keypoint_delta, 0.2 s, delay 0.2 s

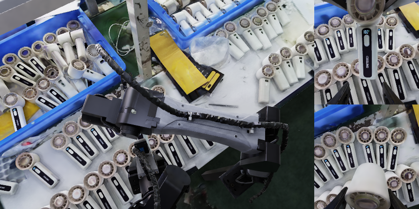R -72 566 185, -11 92 38, 98 3 19, 59. L -39 602 65, -21 68 70, 96 2 27, 52. Camera 761, -1 93 36, 100 1 0

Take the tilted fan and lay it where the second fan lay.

R502493502512499504483499498 L500500500496500499504500501
